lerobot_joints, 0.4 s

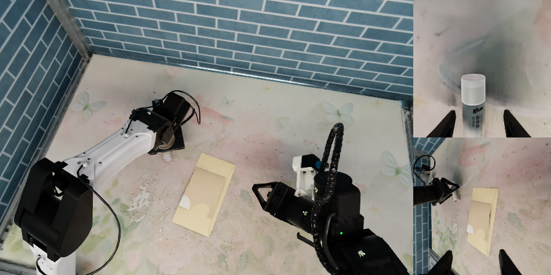R joints 24 79 55 -22 -23 43, 318 -95 163, 42 61 -67, -2 -74 -68, 51. L joints -18 125 93 -46 -11 -41, 448 189 23, 26 12 -96, 40 -92 0, 57. Camera 159 6 763, 41 8 -91, 19 -98 0
{"right_j1.pos": 23.6, "right_j2.pos": 79.2, "right_j3.pos": 54.7, "right_j4.pos": -22.4, "right_j5.pos": -22.7, "right_j6.pos": 43.3, "right_grip.pos": 55, "left_j1.pos": -18.0, "left_j2.pos": 125.0, "left_j3.pos": 93.1, "left_j4.pos": -45.7, "left_j5.pos": -10.9, "left_j6.pos": -40.7, "left_grip.pos": 61}

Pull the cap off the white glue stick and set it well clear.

{"right_j1.pos": 23.4, "right_j2.pos": 78.0, "right_j3.pos": 54.4, "right_j4.pos": -21.8, "right_j5.pos": -23.9, "right_j6.pos": 42.5, "right_grip.pos": 56, "left_j1.pos": -17.3, "left_j2.pos": 125.1, "left_j3.pos": 91.7, "left_j4.pos": -44.7, "left_j5.pos": -10.8, "left_j6.pos": -39.3, "left_grip.pos": 60}
